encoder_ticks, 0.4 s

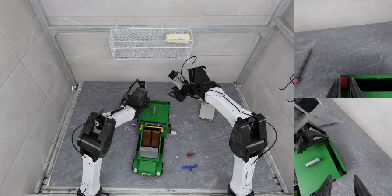R joints 18 115 101 -31 -24 -27, 494 -67 209, 48 59 -65, 80 -60 5, 36. L joints -27 118 81 -1 -16 -10, 524 94 115, 79 -10 -60, -14 -99 -2, 21. Camera -111 65 899, 63 0 -78, 0 -100 0
2258,3354,3198,1690,1773,1743,36,1742,3394,2969,2034,1867,1932,21

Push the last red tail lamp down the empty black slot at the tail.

2292,3316,3339,1341,1865,1596,36,1737,3370,2957,2021,1863,1930,21
